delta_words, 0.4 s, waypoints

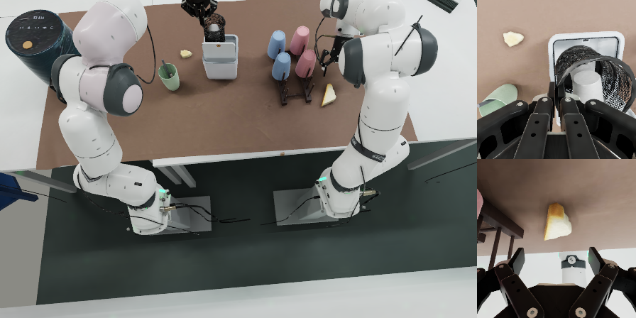R 397 1020 666, -11 71 -70, 99 0 -15, 87. L -142 845 799, 1 100 -1, 100 -1 -7, 6. Camera 1098, -1 96 29, 100 1 0

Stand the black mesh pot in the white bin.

R right 0 open 1 L right 24 down 14 near 2 ccw 3 tipleft 1 close 6
